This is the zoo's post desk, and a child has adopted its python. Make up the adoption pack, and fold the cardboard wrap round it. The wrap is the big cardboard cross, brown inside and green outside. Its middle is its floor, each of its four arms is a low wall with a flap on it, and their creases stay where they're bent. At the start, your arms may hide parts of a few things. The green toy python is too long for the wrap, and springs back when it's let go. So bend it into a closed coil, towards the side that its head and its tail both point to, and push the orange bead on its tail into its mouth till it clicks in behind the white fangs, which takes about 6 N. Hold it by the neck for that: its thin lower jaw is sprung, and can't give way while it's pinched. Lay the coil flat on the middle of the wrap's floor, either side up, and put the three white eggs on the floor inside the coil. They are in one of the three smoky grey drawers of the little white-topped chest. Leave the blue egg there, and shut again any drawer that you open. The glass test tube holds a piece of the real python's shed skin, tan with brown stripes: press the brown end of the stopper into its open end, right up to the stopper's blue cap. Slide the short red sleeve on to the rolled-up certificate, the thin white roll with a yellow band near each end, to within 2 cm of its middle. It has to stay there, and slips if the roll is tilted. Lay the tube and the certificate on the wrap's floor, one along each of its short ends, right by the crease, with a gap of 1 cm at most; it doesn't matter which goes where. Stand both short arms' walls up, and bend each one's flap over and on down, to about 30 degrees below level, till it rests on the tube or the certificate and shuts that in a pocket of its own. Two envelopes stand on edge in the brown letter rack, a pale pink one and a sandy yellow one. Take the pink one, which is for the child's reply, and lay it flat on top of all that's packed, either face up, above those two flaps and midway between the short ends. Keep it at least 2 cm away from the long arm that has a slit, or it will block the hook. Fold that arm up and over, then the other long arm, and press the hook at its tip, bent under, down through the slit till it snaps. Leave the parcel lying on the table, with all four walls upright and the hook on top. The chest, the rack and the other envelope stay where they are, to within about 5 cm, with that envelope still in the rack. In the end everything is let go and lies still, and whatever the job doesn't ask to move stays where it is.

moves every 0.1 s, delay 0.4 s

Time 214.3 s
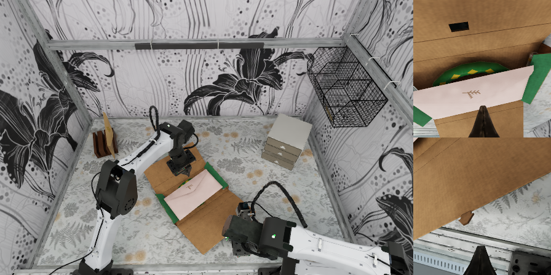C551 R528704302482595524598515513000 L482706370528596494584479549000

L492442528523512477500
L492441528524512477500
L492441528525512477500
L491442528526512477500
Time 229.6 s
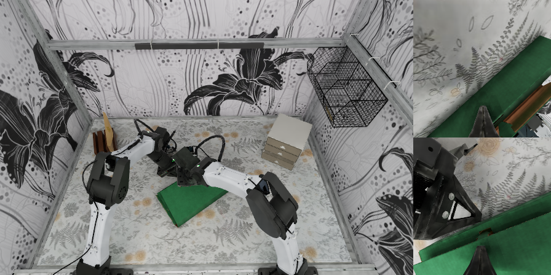C551 R480713366470587539595525517000 L475722373558579481581445517000

R502514498 L490491509
R503513498 L487489511
R503513497 L485489509
R504514496 L486489509
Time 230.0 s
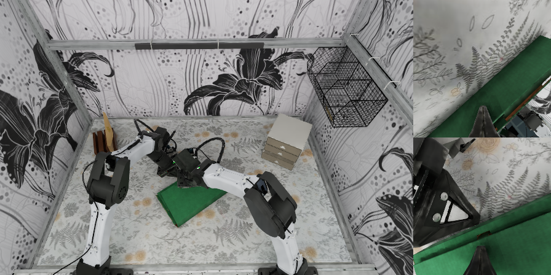C551 R479715367469586540595526517000 L475722373558579480582445518000

R504514496 L487490508
R504514496 L488491506
R504513496 L489492506
R504511496 L489493506
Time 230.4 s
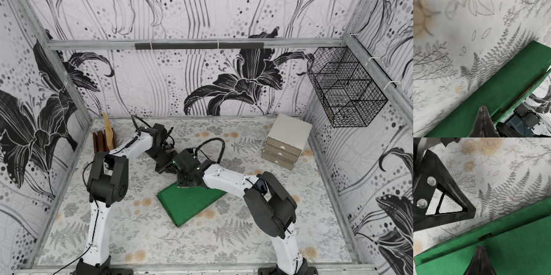C551 R479715367469586541595526518000 L473719377558579481581445518000

R504508496 L489493506
R504507496 L490494505
R504507496 L492495503
R504507496 L493496502
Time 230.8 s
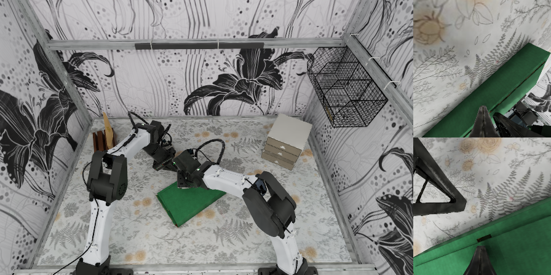C551 R479717367469586541595526518000 L471717379558579481581445518000

R504507496 L494497502
R504508496 L495497503
R504508496 L495497503
R504507496 L495497503
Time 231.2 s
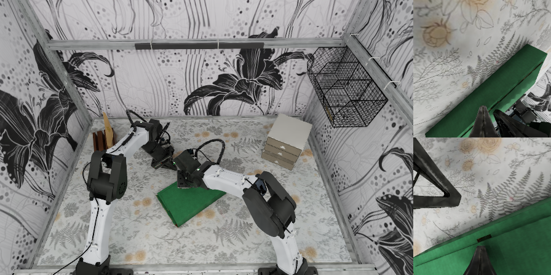C551 R479717367469586541595526518000 L469716379558579480581445518000

R504507496 L497498502
R504507496 L499499501
R504507496
R504507496
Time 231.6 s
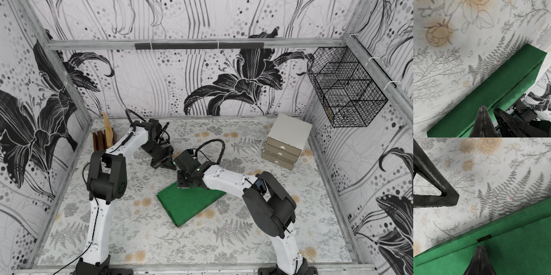C551 R479717367468586541595526518000 L468716380558579480581445517000

R504507496
R504507496
R504507496
R504507496 L494496485502497499500
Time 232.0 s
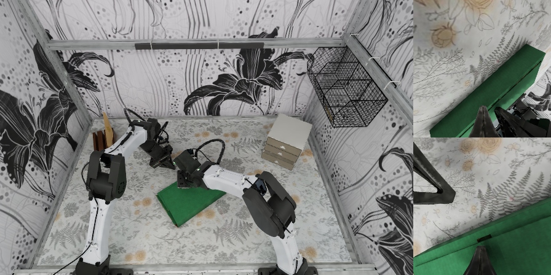C551 R479717367468586541595526518000 L468716380558579481581445517000

R504507496 L488492471504494498500
R504507496 L480482454508489497500
R504507496 L478464456516486495500
R504507496 L477459459522484493500
R504507496 L478465460522483492500
R504507496 L478484458519483491500
R504507496 L479498456517483490500
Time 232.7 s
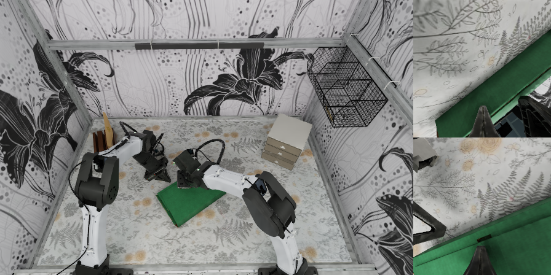C551 R479717367468586541595526518000 L461717362558579481581447525000

R504507496 L487518466515486490500
R504507496 L495531478514489491500
R504507496 L513525498512493492500
R504507496 L525513511511496494500
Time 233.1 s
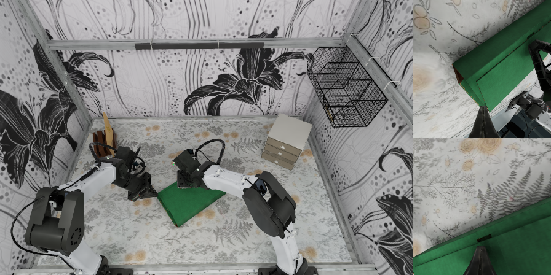C551 R479717367468586541595526518000 L452712342563578504574439529000

R504507496 L528496523512498495500
R504508496 L524494522510498496500
R504507496 L514495518506496497500
R504507496 L511495515505496498500
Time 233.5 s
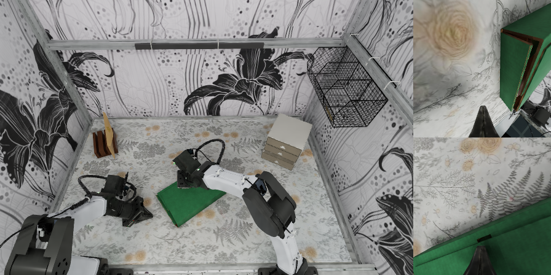C551 R479717367468586541595526518000 L451723332566575512568435533000

R504507496 L511495513504497498500
R504507496 L512494513505498498500
R504507496 L509493513505499498500
R504507496 L507492512505499498500
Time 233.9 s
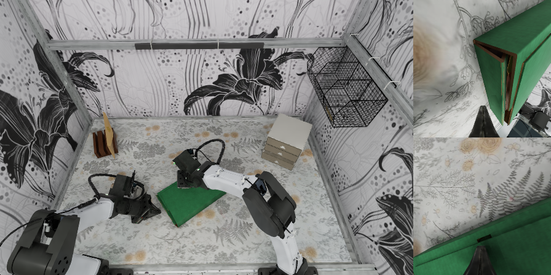C551 R479717367468586541595526518000 L457723336567573515567432530000

R504507496 L505491511505499498500
R504507496 L505492509505499498500
R504507496 L504493508505499498500
R504507496 L504493508505499498500
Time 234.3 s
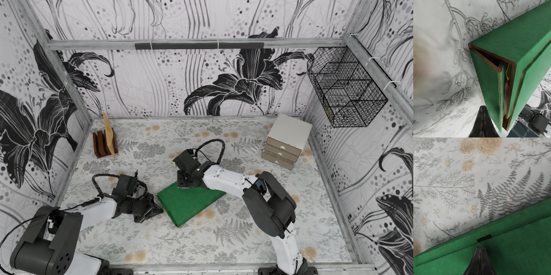C551 R479717367468586541595526518000 L459724337567573516567432531000

R504507496 L504493506504499499500
R504507496 L503494504504500499500
R504507496 L503494504504500499500
R504507496 L503494504504501498500
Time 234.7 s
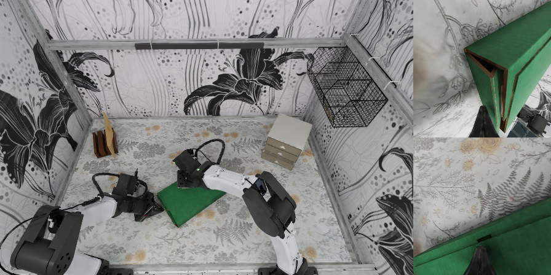C551 R479717367468586541595526518000 L459723338567572517566432530000

R504507496 L503494504504501498500
R504507496 L503494504504501498500
R504507496 L503494504504501498500
R504507496 L502495503503501498500
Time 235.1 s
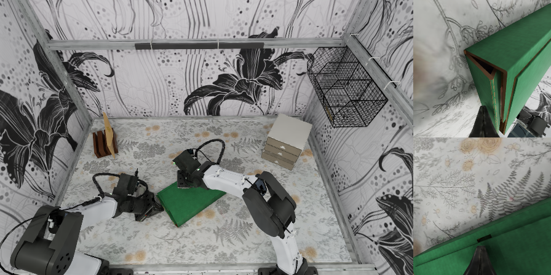C551 R479717367468586541595526518000 L459724338566573517566432532000

R504507496 L501498501
R504507496
R504507496
R504497496 L490498492
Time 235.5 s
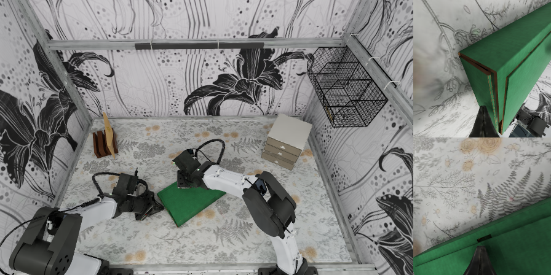C551 R479717367469586541595526518000 L459722340567572520566430529000

R504485496 L479496485
R515474494 L464480481
R525463493 L453473475495501503500
R541455491 L457475471490502504500
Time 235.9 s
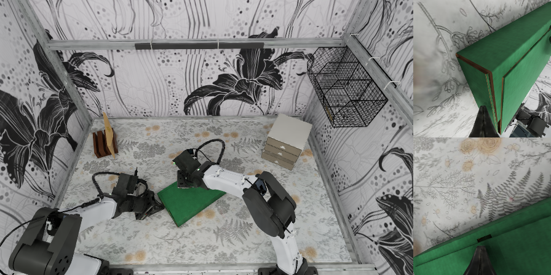C551 R479717367469586541595526518000 L459722339567571520566430528000

R552449490 L467479469488504503500
R552443492504500504500 L483495466486505502500
R547442494506499506500 L492505467485504501500
R535450495506498505500 L498508472486503501500
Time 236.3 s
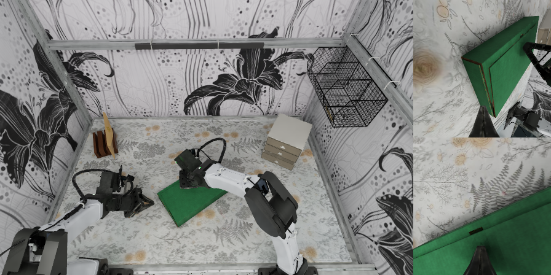C551 R486716365474590536596522516000 L447710341568567530563426522000

R526458495506497504500 L498506479488501501500
R512467498505496504500 L497505483490500501500
R503473498505497504500 L497505485490499501500
R497474500505497505500 L498504487491499501500
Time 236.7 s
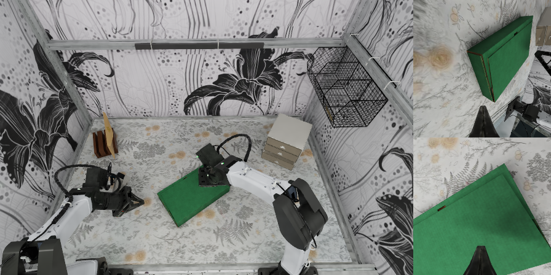C551 R505706362475590536597522513000 L443707337569568525565427522000

R496474501506498505500 L498504489492499501500
R496473503507499505500 L498504491494499501500
R496473503507499505500 L498504494495499501500
R496475504506499505500 L499503496497500501500
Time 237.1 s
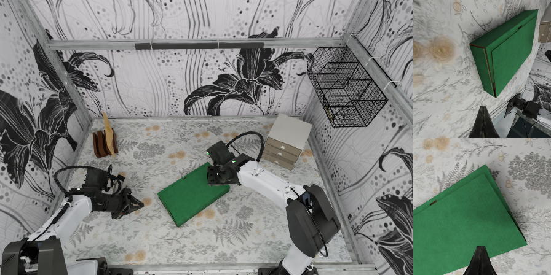C551 R509704361475590535597521514000 L443707335569569522565428524000

R497481504505500504500 L499503498
R497490504503500502500 L499502500
R497495504
R497496504
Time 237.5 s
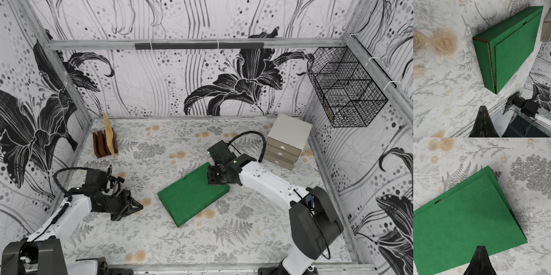C551 R509700361472588538596524516000 L443708333568570519565429527000

R497496504
R498496503
R498498502
hold
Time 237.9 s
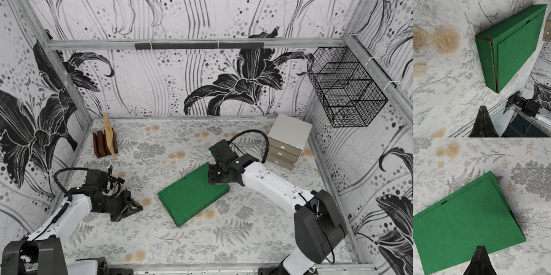C551 R509698361471588539596524516000 L443708333568571519566430528000

hold
hold
hold
hold
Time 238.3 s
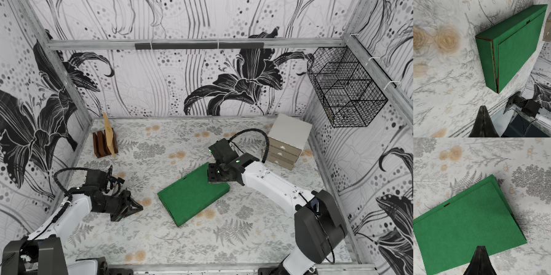C551 R508697362470587540595525516000 L443708333568571519566430528000

R500502499499500500540 L500500500500500500540
R500502499499500500540 L500500500500500500540
R500502500499500500540 L501500500500500500540
R500502500499500500521 L500500500500500500521
R501502500500500500512 L500500500500500500512
R501502500
R501502500
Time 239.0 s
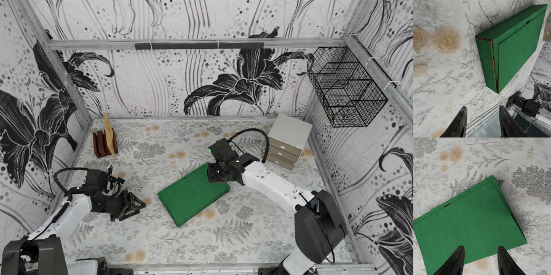C551 R508697362470587540595525516047 L443708333568571519566430528047

R501502499
R501502499
R501502499
R501502499
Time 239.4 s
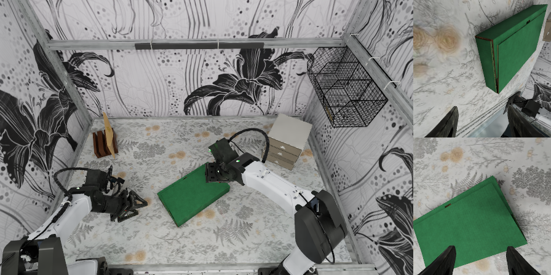C551 R508697362470586540595525517059 L443708333568571519566430528059

R501503499
R501502499
R501503499
R501503498
R501502499
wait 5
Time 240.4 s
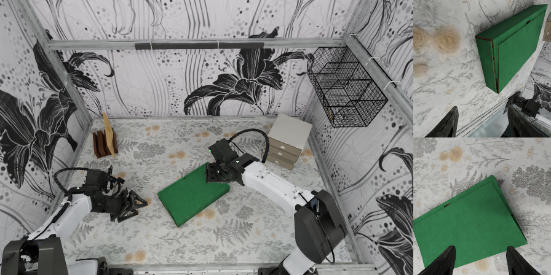C551 R508698362470587540595525516059 L443708333568571519566430528059

hold
hold
hold
hold
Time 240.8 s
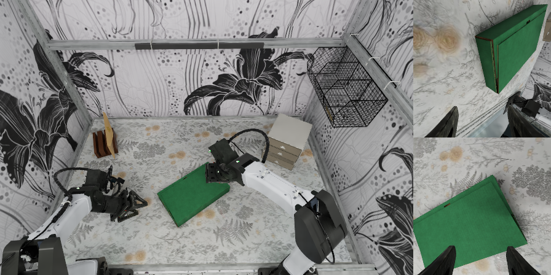C551 R508698362470587540595525516059 L443708333568571519566430528059

hold
hold
hold
hold
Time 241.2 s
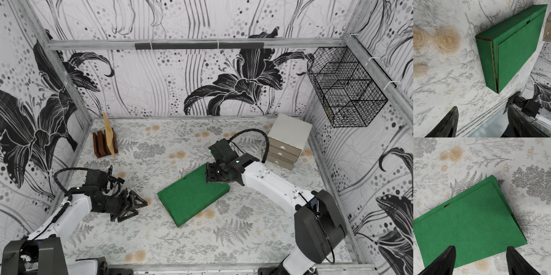C551 R508698362470587540595525516059 L443708333568571519566430528059

done
